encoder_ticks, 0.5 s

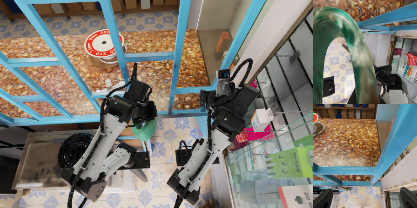R joints -41 40 66 -67 -34 -26, 191 -210 338, 84 1 -54, 2 -100 1, 94. L joints -31 53 64 -76 15 -40, 143 35 247, 22 -44 -87, 6 -89 46, 16. Camera -163 27 933, 46 -1 -89, -6 -100 -2
1578,2498,2800,1285,1657,1749,94,1700,2653,2774,1188,2224,1589,16

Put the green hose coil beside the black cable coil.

1578,2498,2800,1285,1657,1749,94,1951,2617,2818,1028,2202,1680,0
